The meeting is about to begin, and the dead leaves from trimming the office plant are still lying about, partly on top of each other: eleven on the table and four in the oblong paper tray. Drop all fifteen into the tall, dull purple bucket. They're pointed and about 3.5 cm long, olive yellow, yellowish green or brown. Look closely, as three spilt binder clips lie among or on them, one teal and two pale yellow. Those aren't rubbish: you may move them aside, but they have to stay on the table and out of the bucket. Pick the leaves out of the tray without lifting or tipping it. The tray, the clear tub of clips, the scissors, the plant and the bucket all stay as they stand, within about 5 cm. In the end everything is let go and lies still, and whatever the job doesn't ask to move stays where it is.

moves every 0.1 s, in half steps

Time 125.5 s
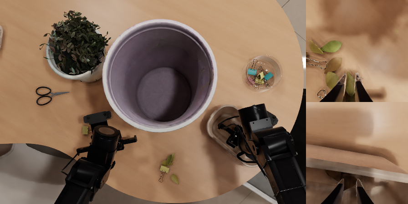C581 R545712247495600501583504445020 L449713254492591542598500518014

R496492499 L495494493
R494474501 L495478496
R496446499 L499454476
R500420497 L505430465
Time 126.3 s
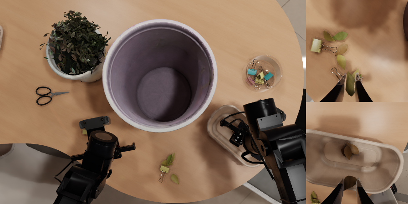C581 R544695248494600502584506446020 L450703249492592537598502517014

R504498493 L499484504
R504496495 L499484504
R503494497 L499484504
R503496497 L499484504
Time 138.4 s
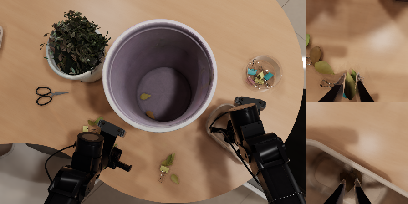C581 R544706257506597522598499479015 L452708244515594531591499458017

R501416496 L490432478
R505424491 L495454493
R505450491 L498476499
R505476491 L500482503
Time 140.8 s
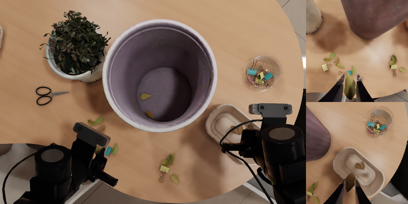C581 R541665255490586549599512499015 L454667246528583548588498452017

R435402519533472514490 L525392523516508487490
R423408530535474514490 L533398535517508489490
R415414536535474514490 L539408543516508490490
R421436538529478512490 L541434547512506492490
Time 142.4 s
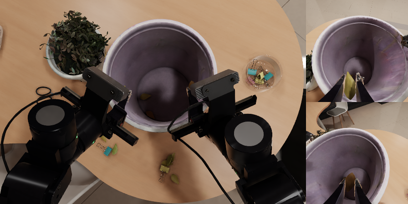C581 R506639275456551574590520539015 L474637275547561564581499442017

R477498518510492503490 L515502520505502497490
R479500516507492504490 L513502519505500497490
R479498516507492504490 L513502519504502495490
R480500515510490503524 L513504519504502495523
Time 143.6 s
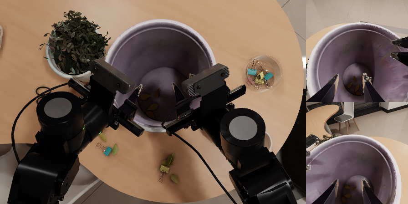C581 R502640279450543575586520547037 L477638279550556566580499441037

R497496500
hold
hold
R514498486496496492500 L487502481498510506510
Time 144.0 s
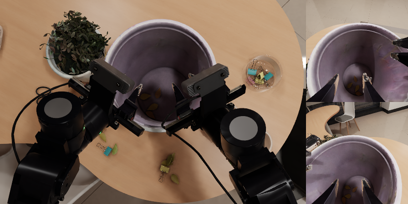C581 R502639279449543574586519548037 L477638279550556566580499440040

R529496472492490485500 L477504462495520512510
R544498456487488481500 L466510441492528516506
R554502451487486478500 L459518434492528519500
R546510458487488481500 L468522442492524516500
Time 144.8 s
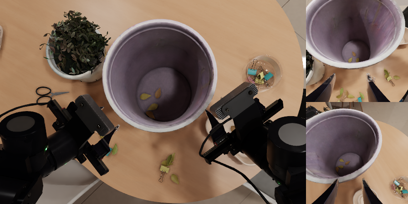C581 R519641266451562561581508558037 L464644260554570547560507420047

R546550473485486480500 L470548449492530516500
R537550474486488483500 L474548453490526515500
R533554476486488483500 L476552457491526514500
R535558480487486481500 L478558458493528515500
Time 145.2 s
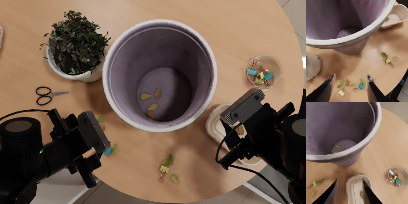C581 R527649262454571553577503563037 L459652252552577536546509412047

R528554482487486484500 L480552462491524514500
R526560485486486483500 L480556468491526514500
R526572488484486482500 L480566468492528516500
R522572490486488483500 L482564472491524514500
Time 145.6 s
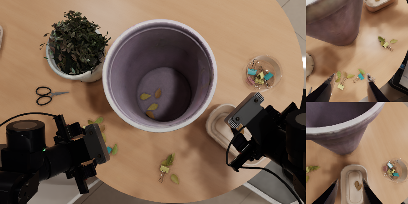C581 R533658260457579545572500569037 L455662247550583525532509406047

R520574491484488482500 L485568477490524515500
R524576494485488480500 L485576480489526517500
R522572492485490480500 L487572481488524514500
R519574493485490480500 L490574484490524515500
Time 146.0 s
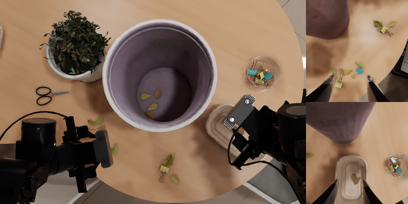C581 R536669259463585537566497575037 L453674245544588515517508402047

R518578494484488479500 L492578485489526517500
R516574493484490482500 L492572488490522515500
R515574492483490480500 L496572489490524515500
R514570493485488480500 L499570494490524515500
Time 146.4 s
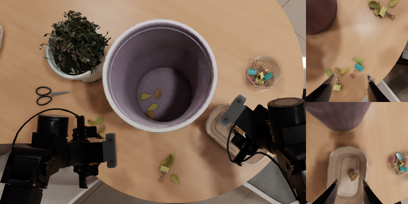C581 R539681259470591529561495579037 L451687244537593506503505400047

R512570492484490482500 L501570493488522514500
R506546492489494488500 L499542492492514509500
R504536493491494489500 L499532494495512506500
R502536491491494489500 L501534496492512506500
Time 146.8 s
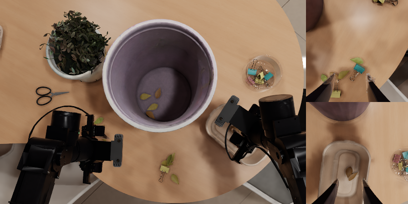C581 R540688259475594524556494582037 L451694245531595501493503400047

R503542490491494489500 L502538494492512506500
R505536488489496491500 L501532490492512506500
R505530491491496492500 L499524492493510505500
R503530490491496492500 L499524492492508504500
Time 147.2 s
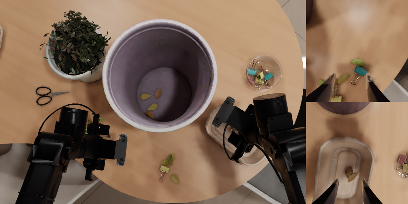C581 R540692259479596520554494584037 L451699245527596498487501401047

R503528490491498492500 L499524492492506504500
R502526491492498494500 L501522490492506504500
R503526490492498494500 L501522490492508504500
R502522491492498494500 L501516490493506502500
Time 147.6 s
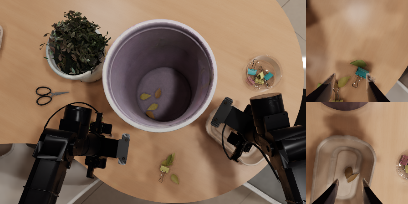C581 R540694259481596519552494585037 L451702246525597496484500401047

R502520491494498495500 L500512487493504502500
R502516488493500496500 L499508486492502501500
R502512488494500498500 L500508487493502499500
R503510490494500498500 L499508486493502499500
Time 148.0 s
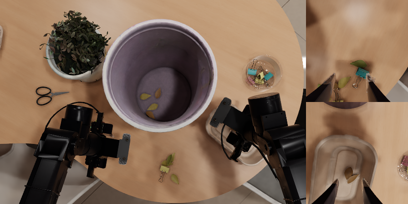C581 R540696259481597518552494585037 L452702246525597496484500401047

R502510491494500498500 L499508486493502499500
R501508493 L500508487493502499500
R501506496 L501504493
R500504497 L503502497
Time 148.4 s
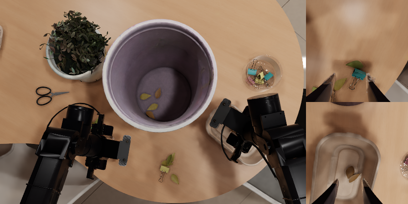C581 R540696258482597516552495585037 L451703244525597493483497402047

hold
hold
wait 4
R501520498504496498496 L504512495
R501540496508490494500 L509526492
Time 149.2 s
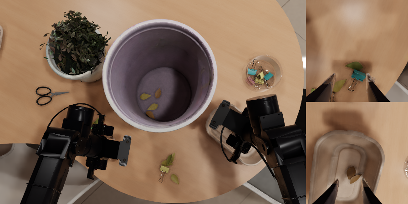C581 R541700257483597515550495586036 L452705243525596492482496402047

R500546500512488495500 L509532492
R498538509515490497500 L510528498
R498532512511494499500 L504526501
R499530510508498499500 L502526504
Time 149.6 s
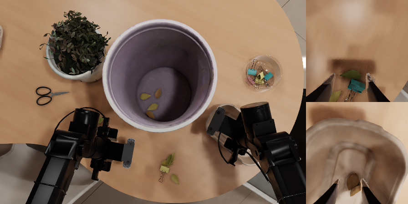C581 R541710256485597519546490588034 L453710242525596492482497402047

R501526506 L500526503
R500522503 L499526502
R500514503 L497518500
R500514503 L499514502
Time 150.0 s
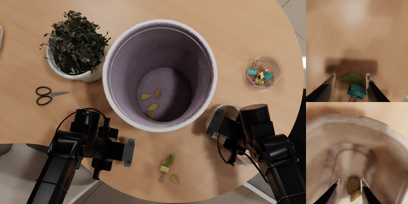C581 R541711256484597521546488588034 L453713242526596492482497402047

R500514503500500500466 L499514502502498504460
R500514503500500500466 L499512502502498504460
R503512503501500498480 L495512491496498505467
R505512504501500498483 L495512491496498505471
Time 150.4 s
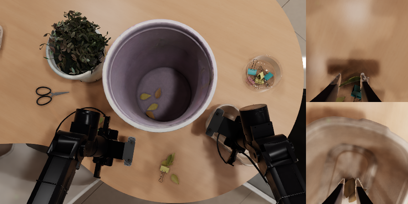C581 R540712256483596521545489588018 L454713244527596495482500402030

R505512504501500498483 L495512491496498505471
R505512504501500498483 L495512491496498505471
R505494504 L495492491
R505476507 L496472492
R505446504 L496448492
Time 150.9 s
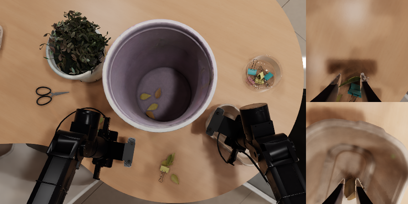C581 R540709257484596521545488588018 L454710243526596493482497402030

R503422503 L497432497
R504422498 L495438496
R504428495 L495452496
R504458493 L495476496
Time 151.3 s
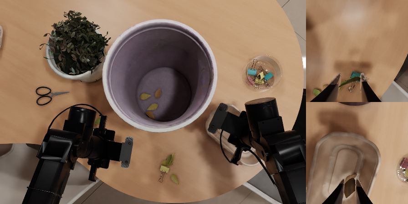C581 R540696258484596521545488588018 L454701243526596493483497402030

R504484495 L497488497
R503496497 L496494499
R503494500 L497494500
R502496501 L496494502
R502496501 L496494502
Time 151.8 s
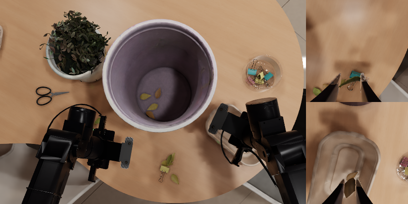C581 R540695257484597520545489589018 L453700243525596492483497402030

R502496501 L497494500
R502496501 L499496502
R502496501
hold
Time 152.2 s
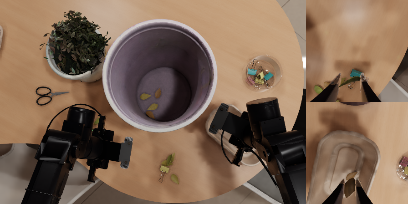C581 R541695257484597520545489588018 L453700243525597493483497401030

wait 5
R497472500505504509490 L488476480505492491490
R497444500510506519490 L478454461508484484490
R487416500514508527490 L480416462512478476490
R484406500514510530490 L483396470515476473490
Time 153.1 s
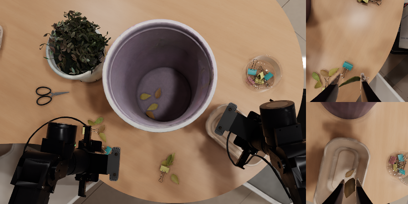C581 R540683258475593529549486586018 L449688236533594502493504400030

R476406498514510530490 L497388482513474472490
R469404500514510533490 L508384494512474471490
R462402502516510534490 L520386514512474471490
R459402505516510534490 L528386526512474471490
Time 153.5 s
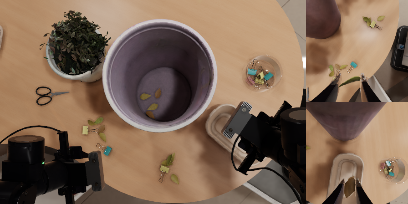C581 R536664258462583541558487581018 L450666237546587518512514402030

R453406510514510533490 L538392542512474471490
R443408512514508533490 L543398552509474471490
R435416519514508533490 L551414566509474471490
R430420525514508533490 L556428573509474471490
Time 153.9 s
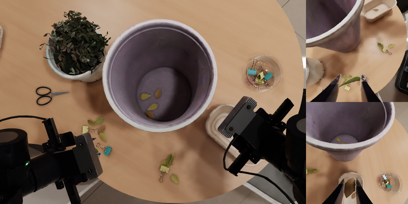C581 R526647261451570552565490575018 L458647248555576534531519407030

R434440529514508530490 L551446574508478475490
R439466532511508525490 L546458570508480478490
R444478536508506522490 L543470567507482480490
R463488529504506514490 L528480547506488487490
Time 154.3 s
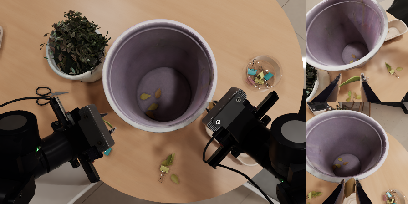C581 R515639266444558559569494572018 L466639259559568544544518412030

R465492533506506515490 L529486550507488488490
R459496539507506516490 L531488560509486486490
R455496541510506516490 L531490565510486485490
R461498535507506514490 L528492554509488486490
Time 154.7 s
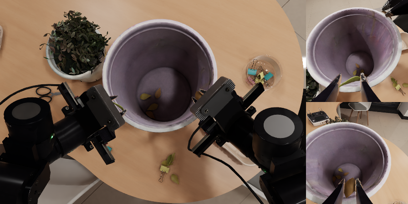C581 R509638272441551563572496570018 L472638268560562550552517416030

R478496523505504509490 L516492534506492492490
R482502521505504509490 L514492530508492494490
R482504521505504509490 L513496532506492492490
R479504522505504509490 L514498533506492492490
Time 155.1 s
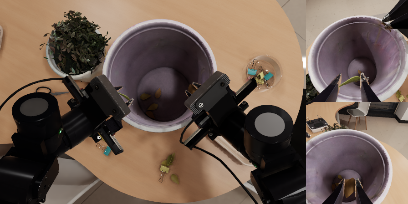C581 R506637275440546566573498568018 L475637273560558555557516420030

R481504520504502508490 L513502529505492494490
R485510518502502507490 L511498525507494495490
R486510517502502507490 L511498525508494494490
R486504514505502507490 L508500525507494495490
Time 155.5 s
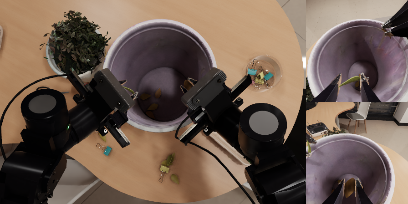C581 R504638277439542568574499567018 L477638276560555558561516422030

R486506514504504508522 L508498522508494494518
R487508513505504509522 L507492519509492492518
R491502511504502508516 L506494515507494495514
R495492506503502505500 L502484510508498496500
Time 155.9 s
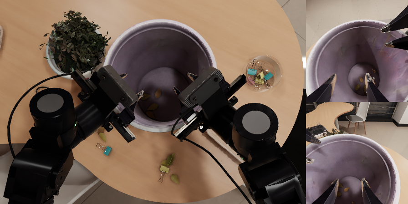C581 R502640279439540569575501566037 L478640278559554560564515424045

R497490503 L499484507507500498500
R497494503 L501484506507500498500
R496494502 L502486504505500497500
R496494502 L499488504
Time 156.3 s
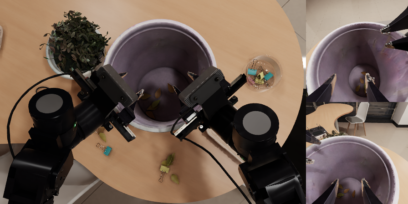C581 R502639279439539569575501566037 L478639279559552561564516425046

R497496500 L500490503
L502494501
hold
hold
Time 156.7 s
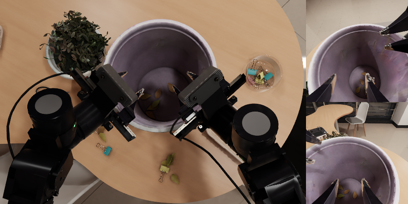C581 R502639279439538570576501565037 L478638279560551562564516425046

R513498487491508498500 L497496472496500502500
R529496475484516494500 L494494445493500505500
R541500464480520493500 L494494430492500506500
R546506463478522495500 L498502425492500506500
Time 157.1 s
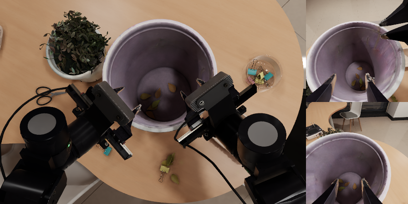C581 R507637274447545572582504558037 L477636268559554559563515424046

R548514464477520494500 L498514425489500507500
R548522467477520494493 L499522429489498507485
R550526469477520494493 L504528430489498507485
R551528470477522494495 L508532431491498505491
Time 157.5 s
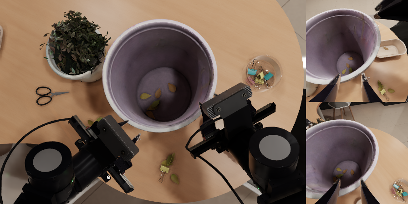C581 R516639268458556572588507546031 L478639253558560555562512422032

R549534473477522494500 L512538439491498505500
R547538474477520494500 L515544448492498506500
R549540476477520494500 L517550449492498506500
R546544479477520494500 L519556456492498506500
